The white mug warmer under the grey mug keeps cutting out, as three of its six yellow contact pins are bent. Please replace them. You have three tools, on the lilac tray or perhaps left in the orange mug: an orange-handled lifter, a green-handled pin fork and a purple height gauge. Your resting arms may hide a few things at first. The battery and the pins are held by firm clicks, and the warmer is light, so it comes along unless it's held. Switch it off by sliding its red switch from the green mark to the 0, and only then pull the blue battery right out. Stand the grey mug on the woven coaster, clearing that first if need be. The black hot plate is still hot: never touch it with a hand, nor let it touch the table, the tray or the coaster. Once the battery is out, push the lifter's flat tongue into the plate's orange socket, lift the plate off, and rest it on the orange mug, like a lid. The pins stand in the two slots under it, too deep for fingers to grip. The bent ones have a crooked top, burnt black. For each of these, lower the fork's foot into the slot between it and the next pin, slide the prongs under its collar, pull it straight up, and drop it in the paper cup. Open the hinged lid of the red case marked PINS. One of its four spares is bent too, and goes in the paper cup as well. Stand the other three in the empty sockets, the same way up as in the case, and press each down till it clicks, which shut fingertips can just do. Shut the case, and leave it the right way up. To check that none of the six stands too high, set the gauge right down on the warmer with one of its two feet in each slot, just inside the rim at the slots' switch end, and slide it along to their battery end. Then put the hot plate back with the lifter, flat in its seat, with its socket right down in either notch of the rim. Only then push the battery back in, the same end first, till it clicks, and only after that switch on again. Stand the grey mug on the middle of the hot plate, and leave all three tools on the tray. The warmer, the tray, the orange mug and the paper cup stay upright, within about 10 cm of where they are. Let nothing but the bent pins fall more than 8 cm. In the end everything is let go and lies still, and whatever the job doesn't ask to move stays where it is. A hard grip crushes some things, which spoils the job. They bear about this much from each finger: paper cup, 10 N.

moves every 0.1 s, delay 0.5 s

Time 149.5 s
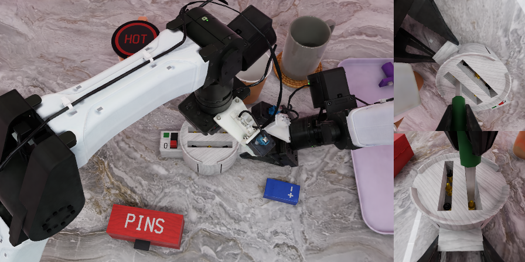C564 R516678329412548503503501600044 L499658334503599510429509430016

R509523495492505491490 L503451498504501497490
R509523495493504491490 L506451495506501497490
R508519496494504493490 L513454493509501497490
R506515497495503494490 L518462491510501499490
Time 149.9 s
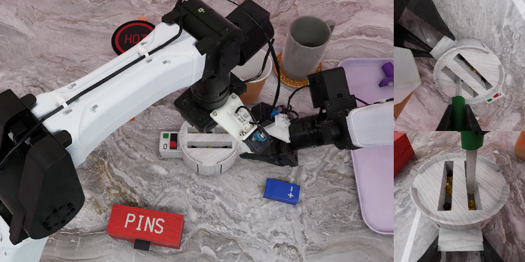C564 R515678329412548502502499600044 L498654334501600509429507430016

R506514497495503495490 L517473492508500500490
R504510498497502496490 L519479506511500499490
R503506499498501498490 L518485519514499499490
R503506499498501498490 L513491520512498500490
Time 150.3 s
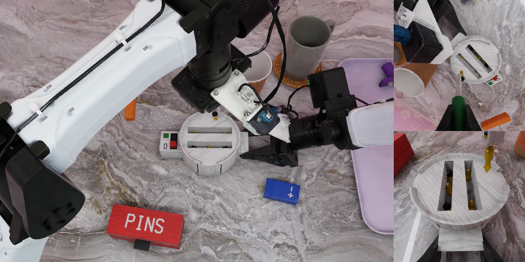C564 R516678329412548502503500600044 L499638335507599515430515431016

R502504499499501499490 L510496525511498499490
R501501500499500500490 L506501527510499499490
R500500501500500501490 L507502529510500499490
R499499501 L508502529510500498490
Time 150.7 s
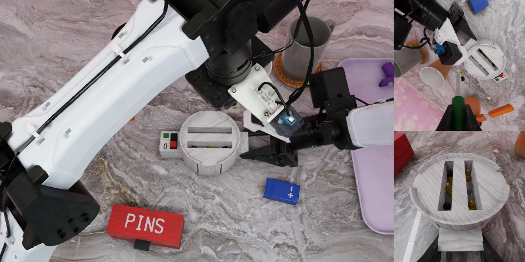C564 R516678329412548502503500600044 L506627333511596525428525436016

L507499529510500497490
L507499527509500497490
L507499524508500497490
L507499522508500497490
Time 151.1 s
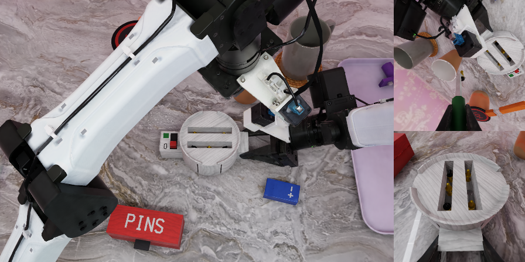C564 R516678329412548502503500600044 L509627339511594534428531438016

L507500521507500497490
L506501521507500498490
L505497521507499497490
L505498519507499497490
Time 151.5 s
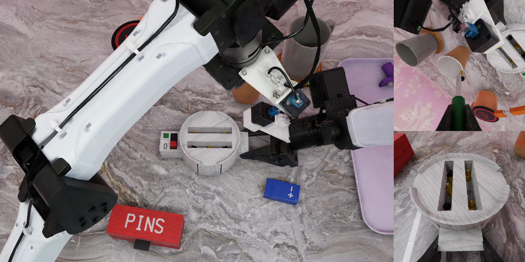C564 R516678329412548502503500600044 L510627344512591538428535440016

L505499516506499498490
L505499513505499498490
L504494511505499498490
L504495510504499498490
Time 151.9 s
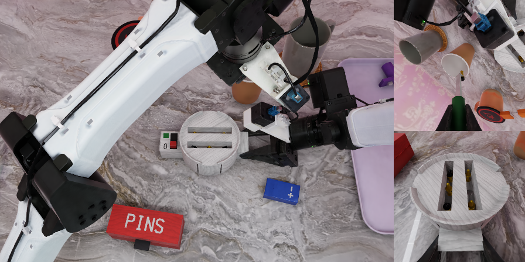C564 R516678329412548502503500600044 L511628347514590541428538442016

L504495510504499498490
L503497508503499498490
L501499506
L501499504
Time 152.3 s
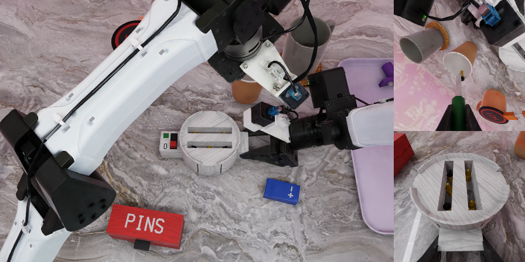C564 R516678329412548502503500600044 L511629349514589543428539442016

hold
hold
hold
hold
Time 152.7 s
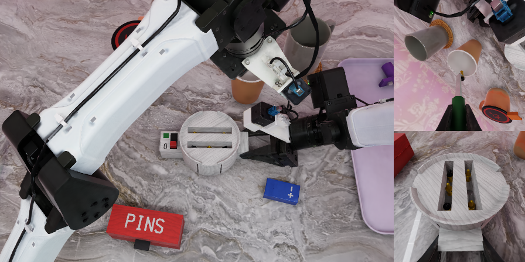C564 R516678329412548502503500600044 L512628351515588545429541443016

hold
hold
hold
L499502498
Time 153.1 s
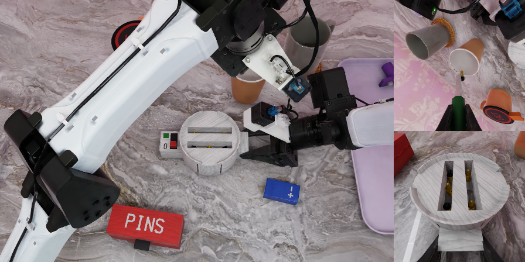C564 R516678329412548502503500600044 L512628352515587546429542443016

L499502498
L498505501498501496490
L496508503496502491490
L494506507495503484490
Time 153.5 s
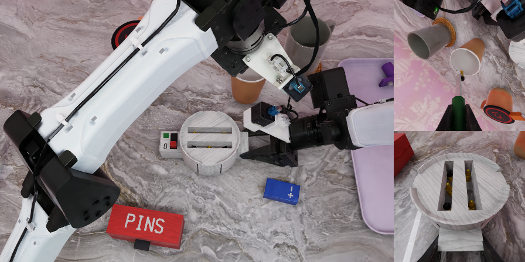C564 R516678329412548502503500600044 L512627352515587547430543443016

L498490513497504474490
L504480515498505468490
L507485513497506468490
L510490510496507468490
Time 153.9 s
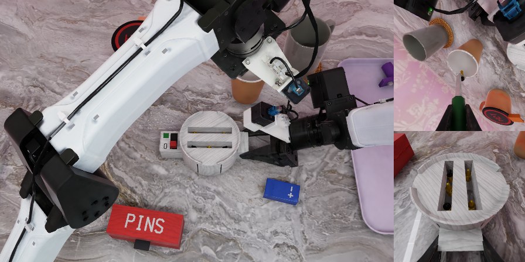C564 R516678329412548502503501600044 L511632352513589543429539442016

L511491507496508469490
L513483504498507474490
L513477503500507476490
L513475501501506478490
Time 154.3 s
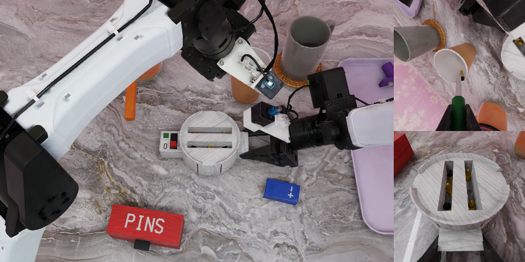C564 R516678329412548502503501600044 L505639355526590535436543437016

L509479499500506480490
L506481500499505481490
L506479500500504484490
L506479499500503485490
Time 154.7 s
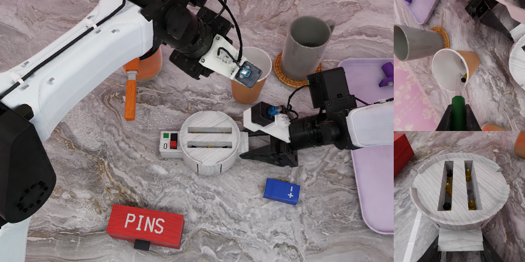C564 R516678329412548502503501600044 L504645359545585526444550434016

L506481498499503485490
L505484497498503485490
L504483497499503487490
L505481497500502490490
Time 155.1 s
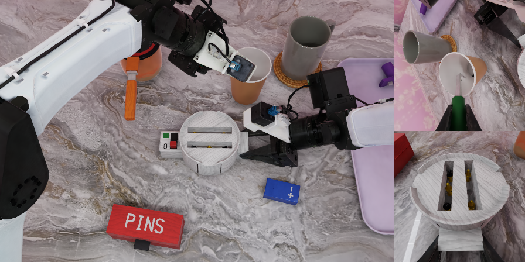C564 R516678329412548502503501600044 L505646360557579523449555434016

L506480495501502492490
L506481494501502493490
L505482494501502494490
L504483494501502494490
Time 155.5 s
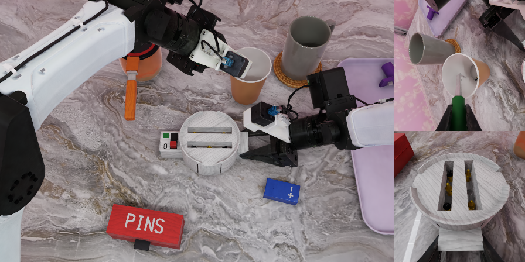C564 R516678329412548502503501600044 L505646361564574520454558433016

L503484495501501495490
L502485497501501496490
L502490499
L501497500
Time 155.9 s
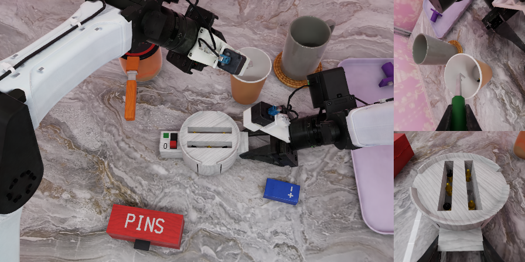C564 R515678329412548502503501600044 L505646362566572520455559433016

hold
L499502501
L499502501
L500502501
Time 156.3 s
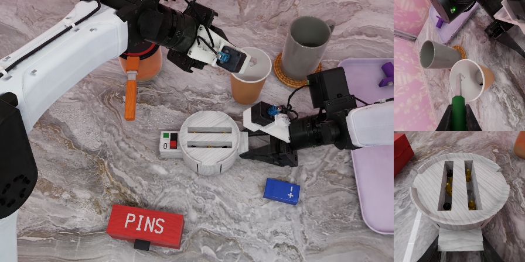C564 R515678329412548502503501600044 L506642360570569519457562434016

L499502501
L499502501
L499502501
hold
L499502501
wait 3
L498491495499500505490
L497480489499500509490
L493478479498500517490
L490485468496500523490
L487504456493501528490
L484517451492501531490
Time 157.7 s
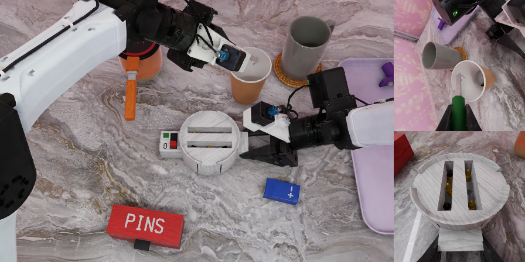C564 R515678329412548502503501600044 L506641360570569519457562434016

L479523451492500533490
L476520453493500532490
L476516456495500531490
L476515458496500530490
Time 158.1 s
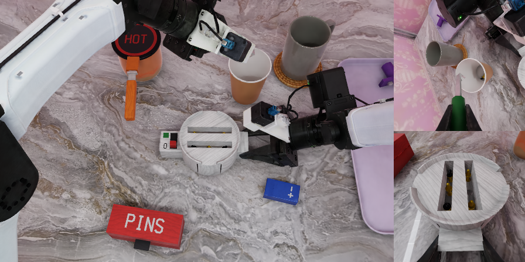C564 R515678329412548502503501600044 L505633357562576520452557433016

L480509469497499523490
L481507473497499521490
L483507476498498519490
L484509477498498519490
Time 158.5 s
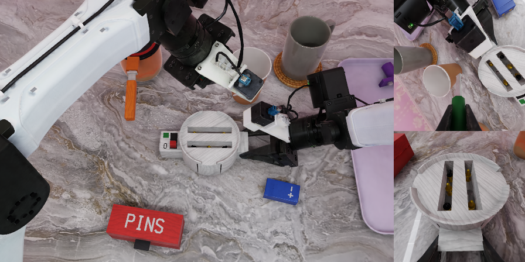C564 R515678329412548502503501600044 L502639344538592512437535431016

L485510479497499517490
L488513483497499514490
L490515488497499511490
L492517491497499510490
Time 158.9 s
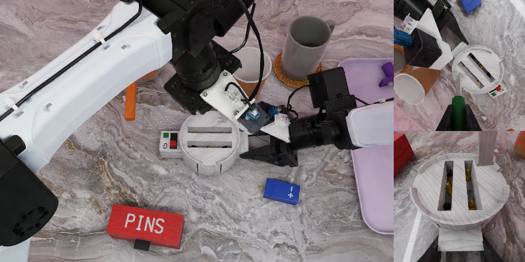C564 R515678329412548502503501600044 L498642334518598509430519431016

L492520491496500509490
L492522491496500509490
L492524491495500510490
L494521492496500509490
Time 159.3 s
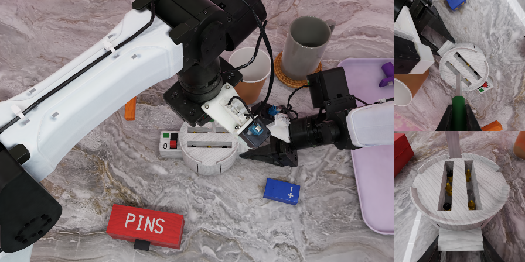C564 R515678329412548502503501600044 L496643330508599509429512430016

L495518493497501508490
L496516492497501507490
L495514493497501507490
L495514493497501506490
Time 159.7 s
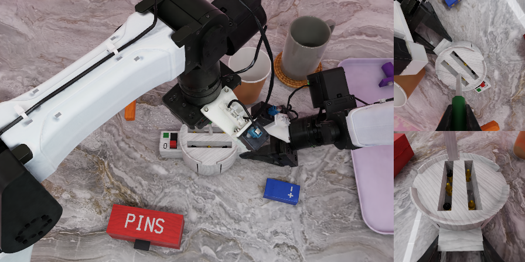C564 R515678329412548502503501600044 L495645329505600508430509429016

L495513493497501506490
L495513493497501506490
L496511494498501506490
L497509495498500504490
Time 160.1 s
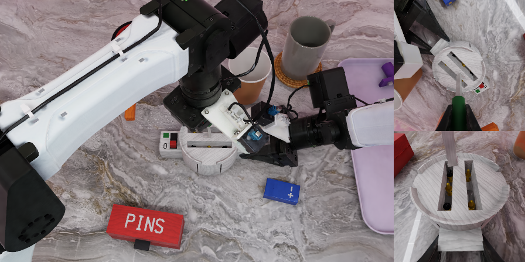C564 R515678329412548502503501600044 L495646329504600507430508429016

L497505497499500503490
L497501498
L498499499
hold
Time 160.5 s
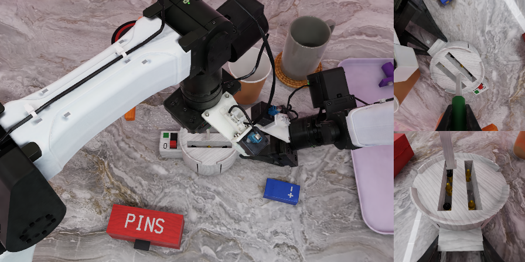C564 R515678329412548502503501600044 L495648329502600507429506430016

hold
hold
hold
L500500500
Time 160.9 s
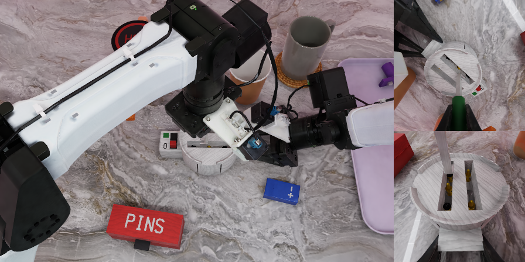C564 R515678329412548502503501600044 L494650328499600506429503430016

L500500499
hold
hold
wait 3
L501498501
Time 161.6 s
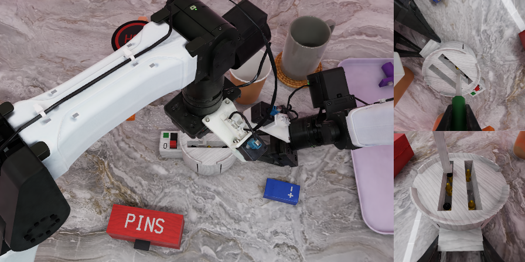C564 R515678329412548502503501600044 L494650327498600505429502430016

L501498501
L501497501
L501497500
L501497500
L500497500
L500497500
L500497500
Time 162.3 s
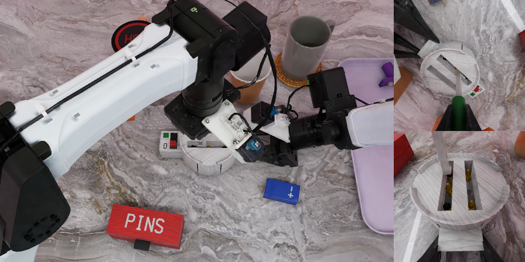C564 R515678329412548502503501600044 L494651327498600505429502430016

L500497500
L500497500
L500497500
L500498500
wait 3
L499503500
L499506500
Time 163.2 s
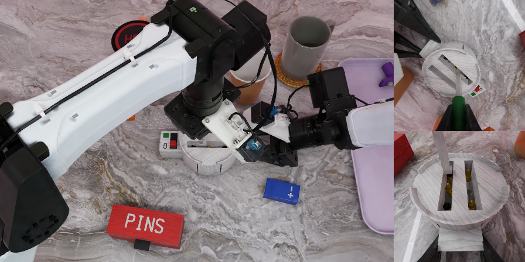C564 R515678329412548502503501600044 L494650327498600506429503430016

L499508500
L500509500
L501508501
L500509501
L501509501
L501508501
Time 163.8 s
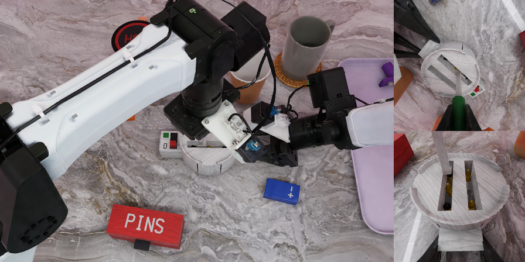C564 R515678329412548502503501600044 L494651327498600506429503430016

L501508501
L501509501
L501508501
L501505501
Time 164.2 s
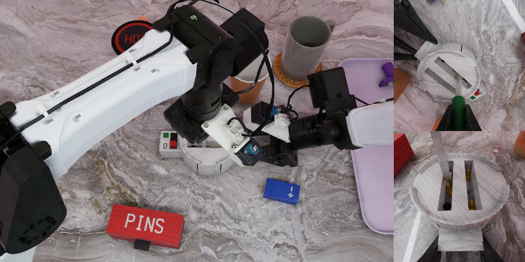C564 R515678329412548502503501600044 L494654327498600506429502430016

L501502501
hold
hold
hold
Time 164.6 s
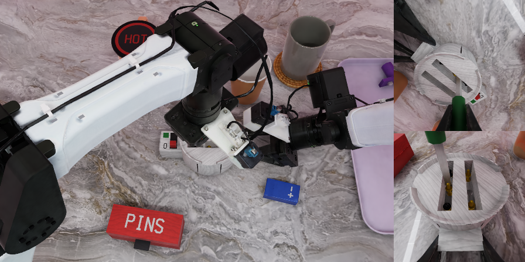C564 R515678329412548502503501600044 L493656327498600506429502430016

R502504499499501498490 L496501500
R504508499499501496490 L493501500
R506513498498502495490 L490501499
R507516497497503493490 L489501499
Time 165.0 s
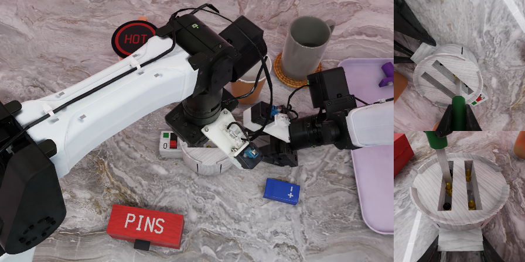C564 R515678329412548502503501600044 L494657327498600506429503430016

R508520496496503491490 L489501500
R510524496495504490490 L492501500
R510523496495504490490 L495502500
R510523496495504490490 L496502499
R510523496495504490490 L496498500
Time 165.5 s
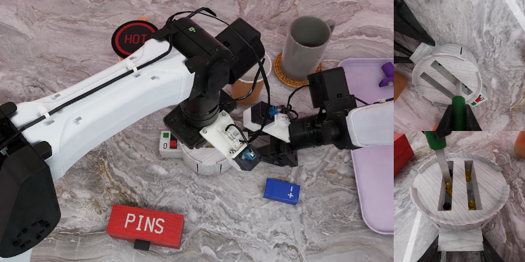C564 R515678329412548502503501600044 L493657327499600507429504430016

R510523496495504490490 L495494500
R510523496495504490490 L496489500
R510523496495504490490 L497485500
R510523496495504490490 L498478500
R510523496495504490490 L498473500
R510523496495504490490 L499465500500501499490
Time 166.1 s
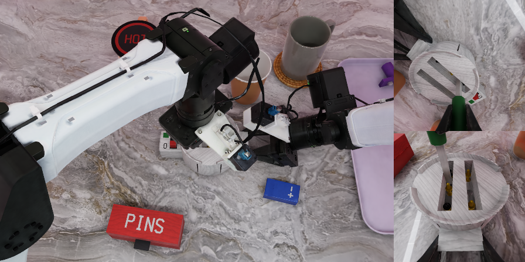C564 R515678329412548502503501600044 L491657327499600507429504430016

R510523496495504490490 L497463498500502499490
R510523496495504490490 L502462505503502498490
R510523496495504490490 L507461512507502497490
R508519496496503492490 L515466521511502497490
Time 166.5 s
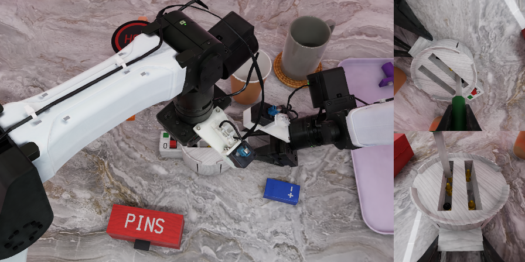C564 R515678329412548502503501600044 L491653327499600507429504430016

R507516497497503493490 L519477527513502499490
R507515497497502494490 L516493524510502502490
R505511497498502495490 L518500527511501502490
R503507498498501497490 L521497528512501502490
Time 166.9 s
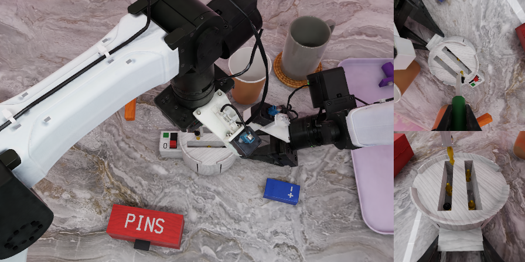C564 R515678329412548502503501600044 L493641328503599511429510431016

R502507497498501497490 L521495527512501501490
R502504498499500499490 L523495528513501500490
R501502498 L519501526512501501490
R500500499500500500490 L520503527512501500490
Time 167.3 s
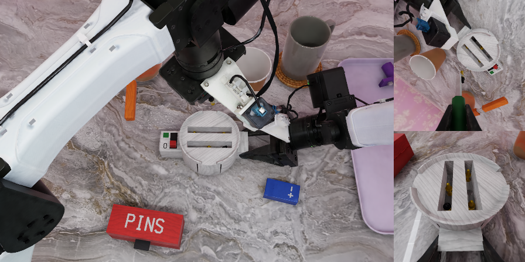C564 R515678329412548502503501600044 L497629335509597524429523433016

R500499499500499501490 L519504525511501500490
L519506524511501499490
L519508522510501499490
L517511521509501499490
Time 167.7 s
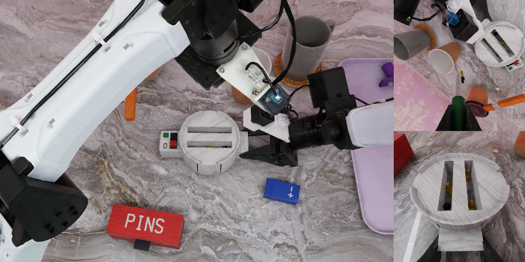C564 R515678329412548502503501600044 L503625342512593535429533437016

L516509518508501499490
L515507517508500499490
L515503517509500498490
L514505516508500499490
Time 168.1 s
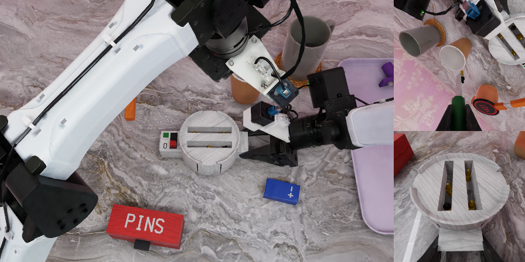C564 R515678329412548502503501600044 L506624346513590542429538441016

L512506514507500499490
L510502512506500499490
L509502510505500499490
L508499508505500499490
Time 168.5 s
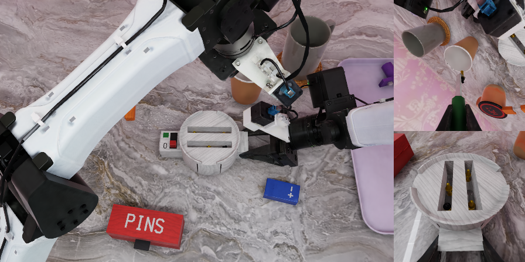C564 R515678329412548502503501600044 L509626349514588546429541443016

L507500508504500499490
L507500507504500500490
L506501506
L505502504
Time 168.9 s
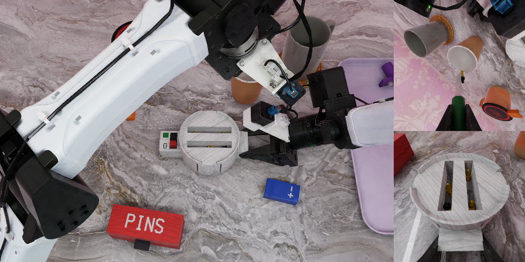C564 R515678329412548502503500600044 L510628351515586548429543444016

L504503504
L502504503
L501504502
L500502501
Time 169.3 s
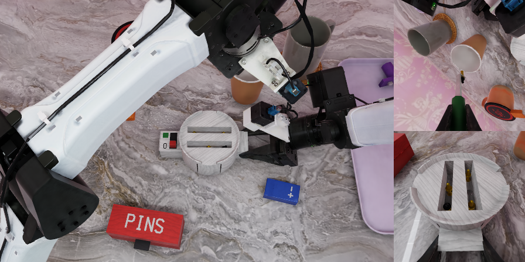C564 R515678329412548502503500600044 L511627352515585551429545446016

hold
hold
hold
hold
